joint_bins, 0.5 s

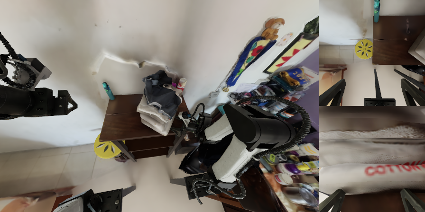R joints -10 111 23 51 -62 -31, 324 -156 30, 52 81 -28, 83 -55 -5, 94. L joints 12 76 99 -83 5 10, 277 292 317, 51 1 -86, 1 -100 -1, 94. Camera 53 12 575, 60 -14 -79, -14 -99 6

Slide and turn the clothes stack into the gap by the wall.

136 133 134 130 130 132 255 128 128 128 128 128 128 255
